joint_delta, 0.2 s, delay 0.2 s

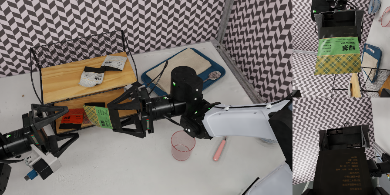R joints 25 84 38 43 -62 98, 259 -19 241, 4 100 -3, -20 -2 -98, 69. L joints -11 83 29 56 70 82, 275 91 230, 15 -99 3, -11 -4 -99, 91. Camera -117 4 745, 63 -17 -76, -26 -96 0

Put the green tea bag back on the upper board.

R490517496524471503498 L500493499482500505501
